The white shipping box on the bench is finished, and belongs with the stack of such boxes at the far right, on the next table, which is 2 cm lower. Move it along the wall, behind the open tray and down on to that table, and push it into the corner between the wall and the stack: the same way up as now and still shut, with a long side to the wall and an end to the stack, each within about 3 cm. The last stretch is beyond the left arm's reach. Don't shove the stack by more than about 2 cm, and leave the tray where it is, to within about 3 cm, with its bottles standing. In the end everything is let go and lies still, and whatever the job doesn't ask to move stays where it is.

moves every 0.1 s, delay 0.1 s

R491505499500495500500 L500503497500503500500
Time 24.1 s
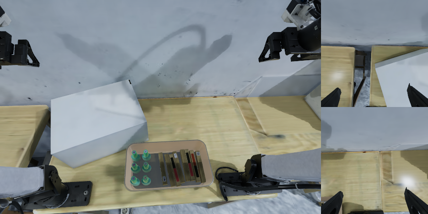C554 R586567344499588548600499504092 L406569335495589546599500510092

R482511499501490499500 L500506494501507501500
R467517498503481498500 L502511489501513501500
R457518495505474498500 L503510486504518501500
R450521492505469498500 L505510484505522501500
R446523492505467498500 L507511484506526501500
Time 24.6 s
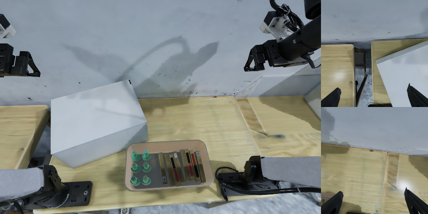C554 R576575344492588547597496524092 L405575330499590543600501501092

R444526493504466498500 L508512484506527501500
R444526493504466498500 L508512485507529502500
R445526492504466499500 L508511486507529502500
R445526491504465499500 L508511486508529502500
R445525491504465499500 L509512486507529501500
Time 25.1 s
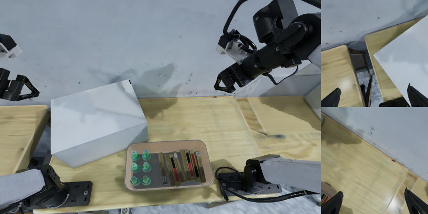C554 R554589342475587543577491563092 L405583322510590543597501474092

R444525491504465499500 L510513485507529501500
R444526491503465498500 L510513486508530501500
R444529491502465498500 L509512485508530502500
R443528491502464498500 L508512486509529502500
R442527491502464498500 L508512486509529502500
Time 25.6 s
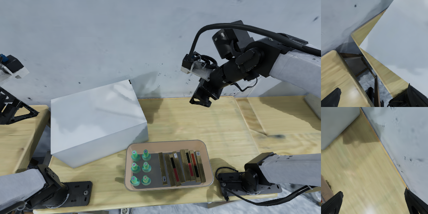C554 R531600340461586533541484590092 L406591314523589539585501447092

R441525490502464498500 L507512486509529502500
R441523490502464498500 L507513486509529502500
R444515493503466500500 L506513488509527502500
R444505498505468502500 L505512489508525501500
R454496500506474504500 L504508493508520501500
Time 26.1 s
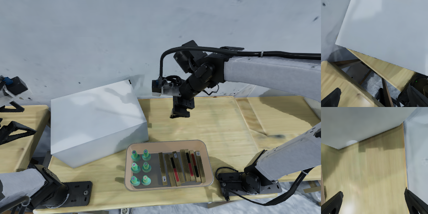C554 R511615336457589513497485599092 L407598307533588534565505424092

R463493500505480505500 L504505496507516500500
R475490501503487505500 L504502499506510500500
R481487503503492505500 L504500501505506499500
R485487503502495505500 L503498503504503498500
R487487502502496505500 L503498503503502498500
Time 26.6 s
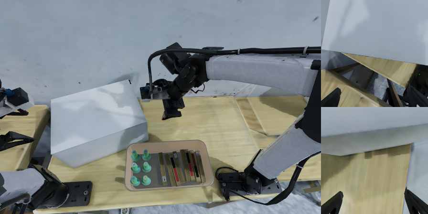C554 R503617336455589507479482596092 L407601305536588531552509415092

R487488502501497505500 L503498503503501498500
R488488502501497505500 L503497503503500498500
R488488502501497505500 L503497503503500498500
R488488502501497505500 L503497503503500498500
R488488502501497505500 L503497503503500498500
R488488502501498505500 L503497503503500498500
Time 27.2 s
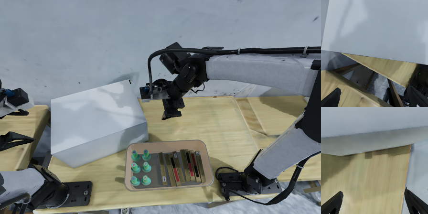C554 R502617336455589507478481596092 L407601305536588531551509415092

R488488502501498505500 L503498503503500498500
R488488502501498505500 L502498502
R488488502501498505500 L502499501
R488488502501498505500
R488488502501498505500
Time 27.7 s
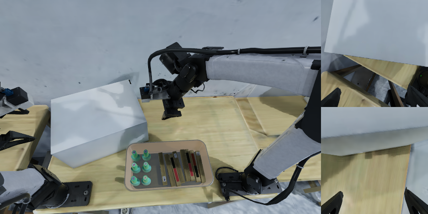C554 R502617336455589507478481596092 L408600306538587533551510415092

R488488502501498505500
R488488502501498505500
R490490502501498504500
R493494501
R496498500
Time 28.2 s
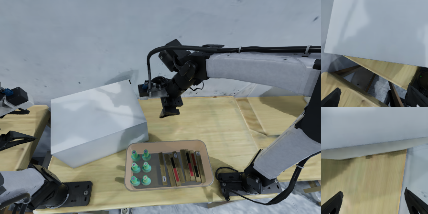C554 R500614336452587507477480595092 L408600306538586533551510415092

R498499500
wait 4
R491502500 L499513501
R484505498 L498527502
R476508496 L501540504
R472508496 L506546505500499500500
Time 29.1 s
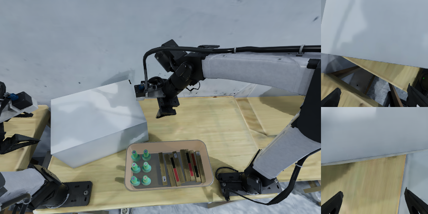C554 R496614336450587506475479595092 L408606306538586534551510415092

R475506499499503499500 L516536504
R481504501500504498500 L525523503499498498500
R489502503501505498500 L524510505500499499500
R493501503501505499500 L520504507499500499500
R497501502501505500500 L515501512499505499500
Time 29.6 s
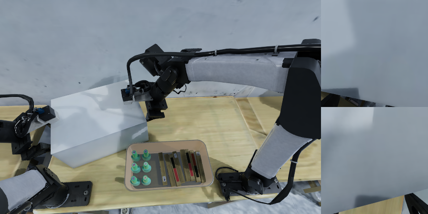C554 R487617334451587505474480594092 L414619307537587534549512414092

R498501501500505501500 L518501517499510498500
R501501500500505501500 L520499521500513496500
R503501499499505501500 L521495524501514494500
R506502498498506501500 L519492526503515493500
R508502497498506502500 L519490528505519493500
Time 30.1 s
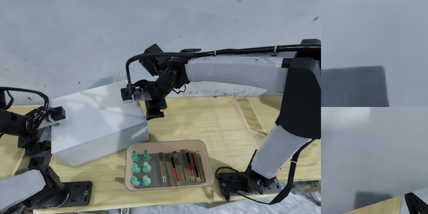C554 R487617335452587508477478595092 L415622310534592522536509407092

R515501498498507503500 L525490533507520493500
R520500499498507503500 L531490539508520493500
R527498501498508503500 L540490543509517492500
R529497503498508504500 L545490544508514492500
R532495503499507505500 L550490541507511492500
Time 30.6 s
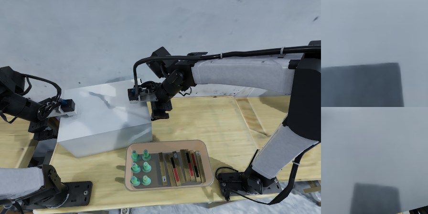C554 R494619337453588511483479596092 L420622320536592516519510402092

R534494504499506505500 L553490539506509491500
R537494503499505505500 L556490535505507490500
R539495502500503504500 L559490533504506489500
R545495500500502504500 L567490529504505486500
R551496499500501504500 L573490526504504485500
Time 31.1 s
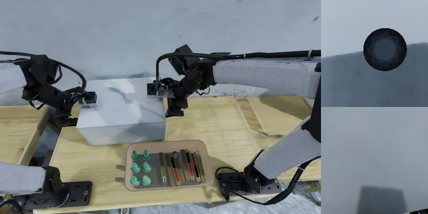C554 R508619341453587515493479597092 L434624333537591517508515401092

R559497497499499504500 L580489519502503482500
R564499495499498503500 L583489512500502480500
R570500493500496502500 L582489506498502480500
R574502493501495502500 L580490501497501481500
R576499492502494500500 L578491498495501481500
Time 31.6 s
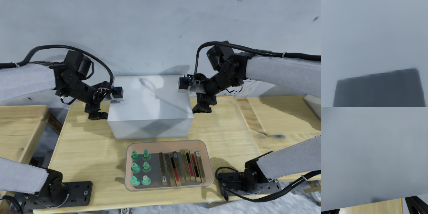C554 R535617345451586516499481598092 L459623340547586522504522403092

R575496490502493498500 L576492497495501483500
R569484489504494494500 L574494496493500485500
R565470494508494490500 L576494497494501486500
R557462497509495486500 L578492500495501488500
R553460495508497482500 L579488502497501490500
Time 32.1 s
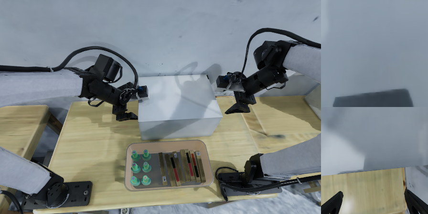C554 R565612342455588513499485599092 L483625341558579520506520402092

R548465495507499480500 L579487504498501492500
R546470496505500479500 L579486505499500493500
R541482496503502479500 L580487505500501494500
R538491496501503478500 L580486505501500494500
R533497494500504479500 L579485506502500494500
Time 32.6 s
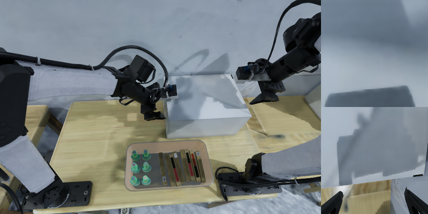C554 R580600343473594520494478597092 L509625342560578517505517402092

R531497494500505479500 L577486506502499494500
R524497494501505482500 L566484506502499494500
R519496495501505484500 L555485505502498494500
R513497494500504489500 L537487504502498495500
R510498493500504492500 L527488502502499495500
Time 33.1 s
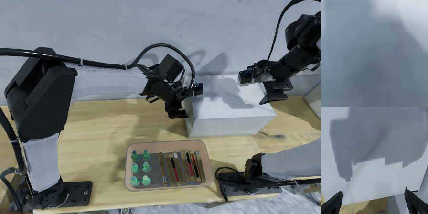C554 R588600343492598520492479597092 L529625344561577516505516402092

R508498494500503495500 L522489502502499496500
R506498494500503496500 L521489502502500496500
R505498494501503496500 L521489502503500496500
R505498494501503496500 L521489502503500495500
R505498494500503496500 L521489502503500495500
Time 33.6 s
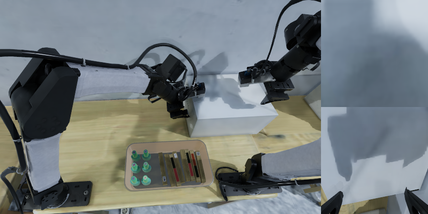C554 R589599343495598521493479598092 L530625344561577516506516401092

R504499493500502497500 L521489502503500496500
R504499494500502497500 L521489502503500496500
R504499494500502497500 L521489502503500495500
R504499494500502497500 L521489502503500495500
R504499494500502497500 L521489502503500495500
R504499494500502497500 L521489502503500495500
R504500494500502497500 L521489502503500495500
R503501495 L521489502503500495500
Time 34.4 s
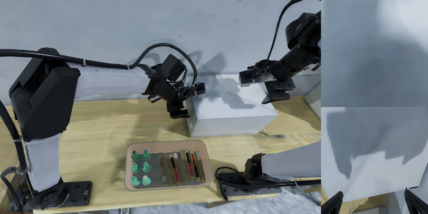C554 R589598342497597522493478597092 L530625344561577516506516401092

R501504495 L521489502503500495500
R500505496 L518490501502500496500
R500505496 L516490501502500496500
R500505496 L513491501502500497500
R500505496 L511492501502500497500
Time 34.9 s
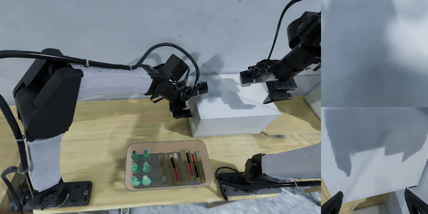C554 R590598342498597523494477597092 L532624344562576517506517402092

R500505496 L510492501502500497500
R500505496 L510492501502500497500
R499505497 L510492501502500497500
R500503498 L510492501
L510492501
L510492501
